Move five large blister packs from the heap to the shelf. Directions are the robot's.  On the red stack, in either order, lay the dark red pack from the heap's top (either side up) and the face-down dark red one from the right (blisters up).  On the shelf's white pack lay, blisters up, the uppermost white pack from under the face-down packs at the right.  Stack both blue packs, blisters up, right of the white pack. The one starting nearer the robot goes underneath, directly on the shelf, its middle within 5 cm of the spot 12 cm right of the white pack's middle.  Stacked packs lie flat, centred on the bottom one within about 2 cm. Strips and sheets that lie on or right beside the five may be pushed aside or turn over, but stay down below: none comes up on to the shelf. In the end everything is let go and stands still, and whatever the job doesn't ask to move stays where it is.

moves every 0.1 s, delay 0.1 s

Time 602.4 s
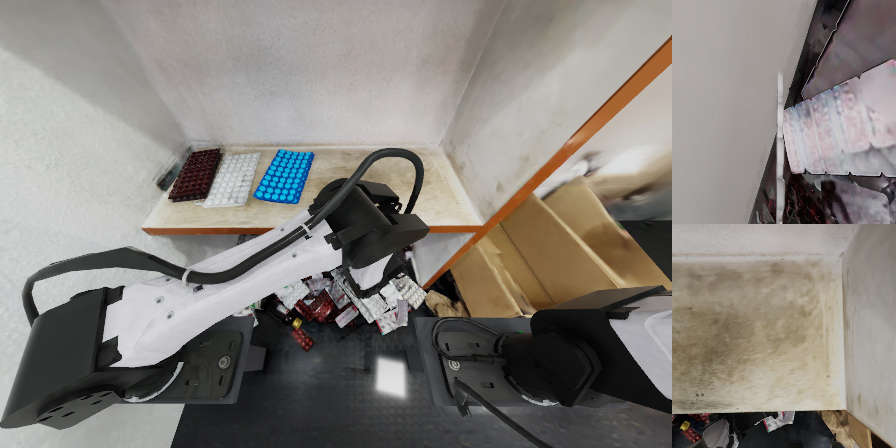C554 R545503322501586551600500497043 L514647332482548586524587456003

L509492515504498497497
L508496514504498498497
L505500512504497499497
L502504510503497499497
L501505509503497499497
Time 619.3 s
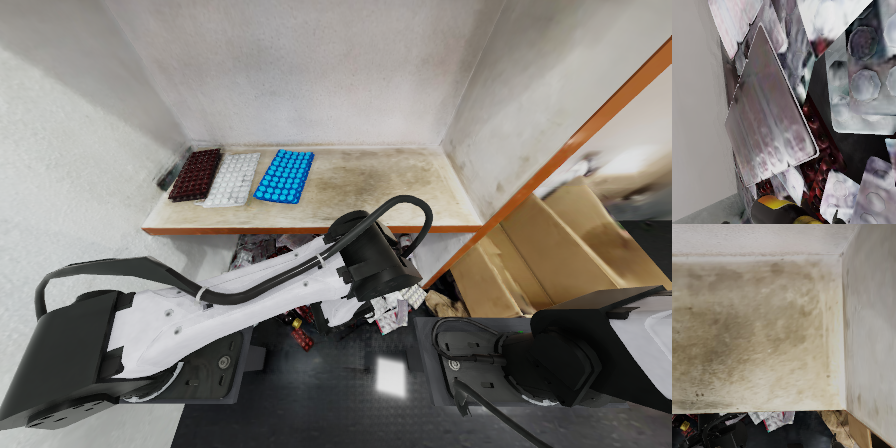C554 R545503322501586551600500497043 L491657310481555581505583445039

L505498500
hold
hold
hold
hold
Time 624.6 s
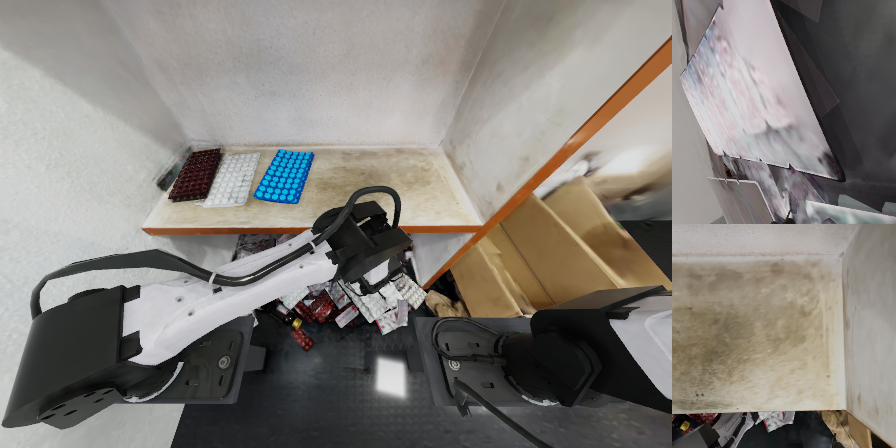C554 R545503322501586551600500497043 L510667330467562571511577437000

L497508500
L498507500
L496505499498501502500
L497503499
L498502499
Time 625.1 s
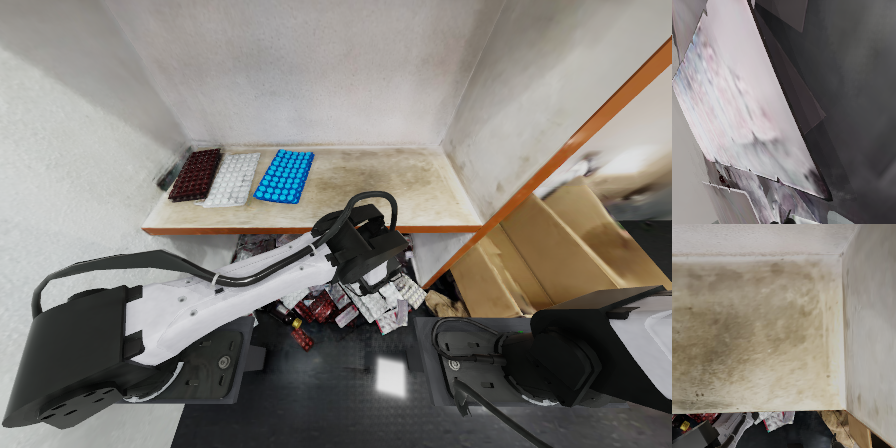C554 R545503322501586551600500497043 L510669330467562571511577437000

L498502499499502502500
L498502499
L497502498499501503500
L497502498
L498501499
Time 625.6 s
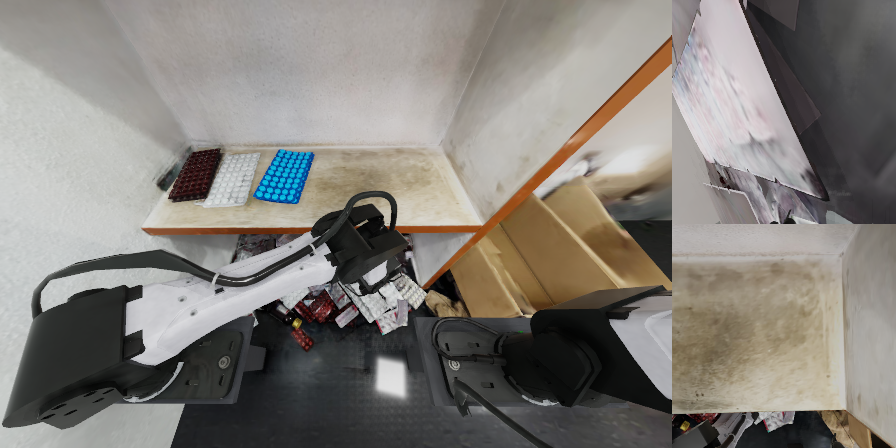C554 R545503322501586551600500497043 L509669330467563571509577436000

hold
hold
hold
L503501501502499499500
L504503502504498497500
L506503503504498498500
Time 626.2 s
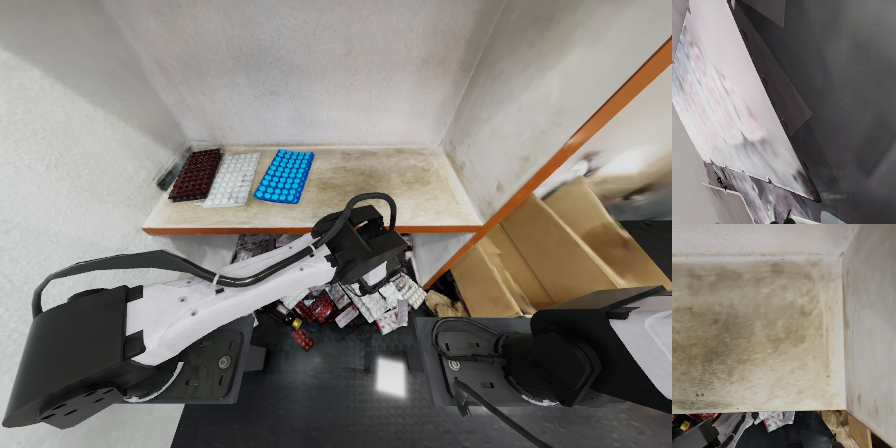C554 R545503322501586551600500497043 L510670331467562571509577437000

L505502502503499499500
L506502502
L506501502502501499500
L506501502
L506501501
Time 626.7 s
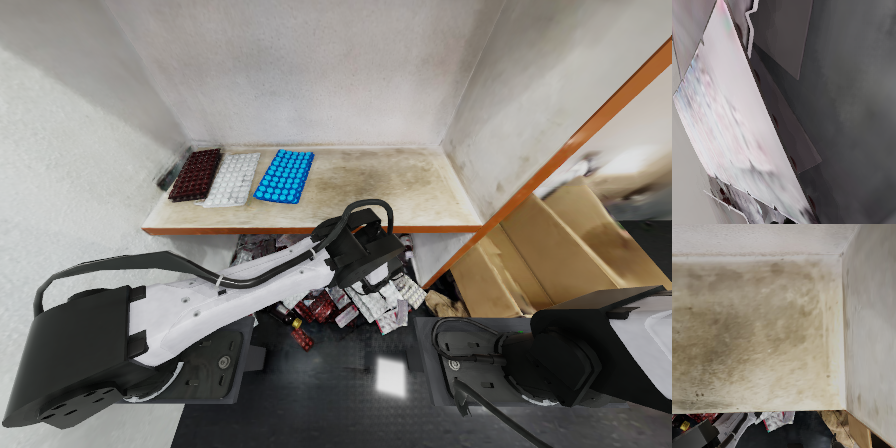C554 R545503322501586551600500497043 L512671332467561572511578439000

L508501502501502501500
L508501502
L508501502
L508500502502502501500
L508500502
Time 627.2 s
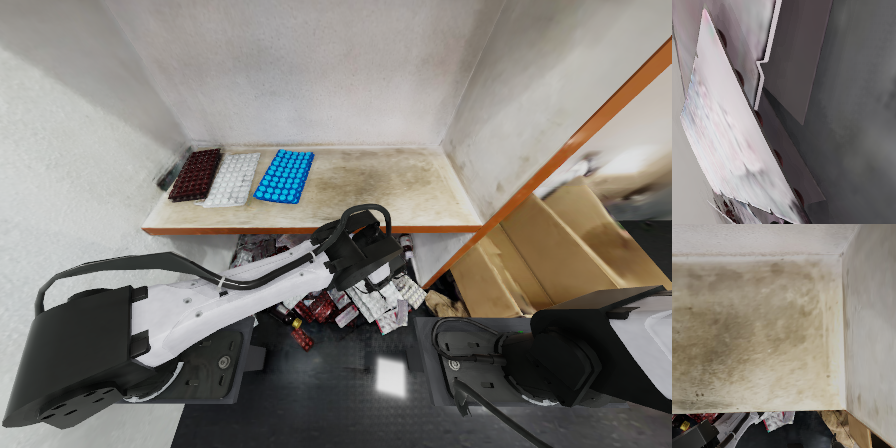C554 R545503322501586551600500497043 L515671334468560573510579439000

L506500502502502502500
L507500502
L507499502
L505499501
L503499500
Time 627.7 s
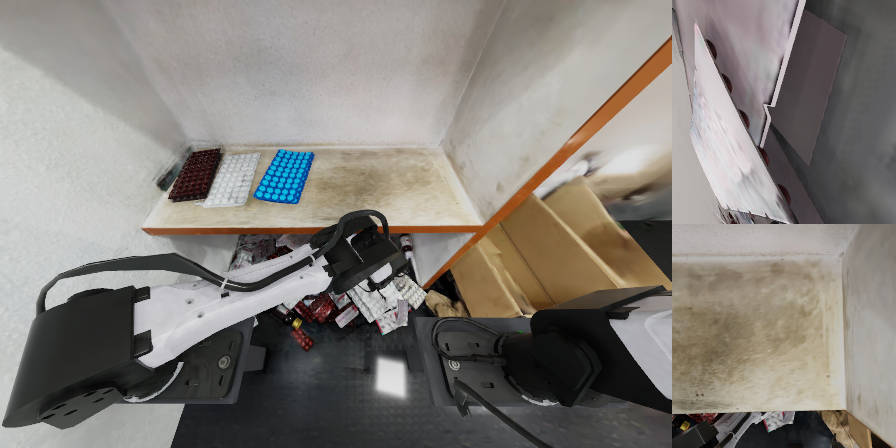C554 R545503322501586551600500497043 L518671336469559574509580440000

L502499499
L502499499
L502499499
L501499499
L501499498
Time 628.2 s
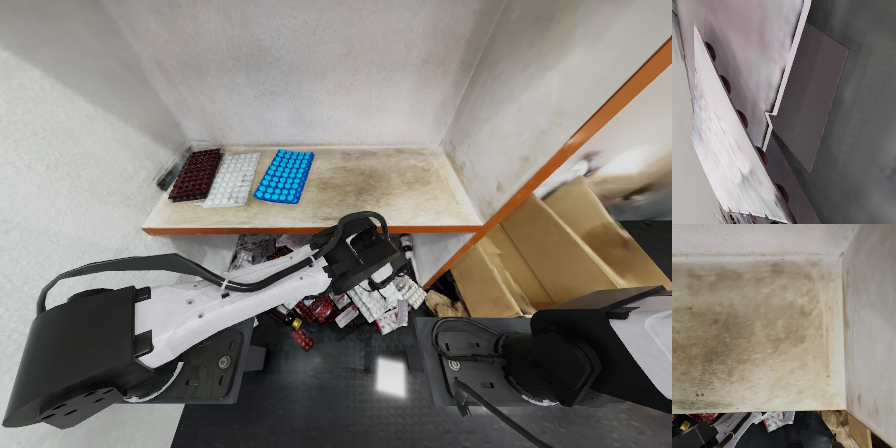C554 R545503322501586551600500497043 L518671336469559574509580440000

L501500498
L501500498
hold
hold
hold
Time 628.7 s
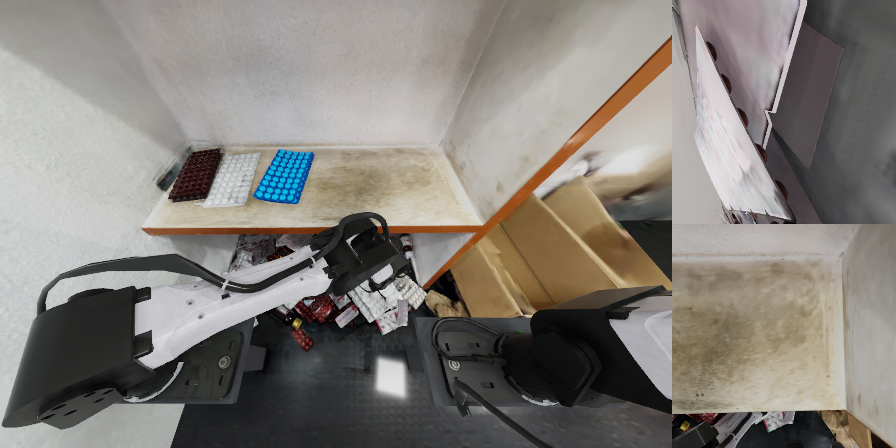C554 R545503322501586551600500497043 L518671336469558575508580441000

hold
L501494498501500498500
L502489496503499497500
L502484494503498497500
L506479496504497495500
L511475499505496493500
L516470503507496491500
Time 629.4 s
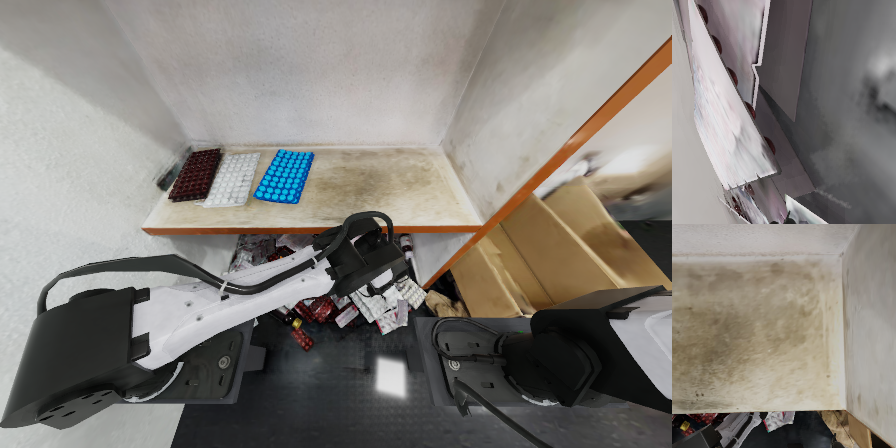C554 R545503322501586551600500497043 L516670332467557576507581442000

L522465506508496490500
L523463507508496490500
L521468508507497491500
L516475508505497493500
L511481507504498495500
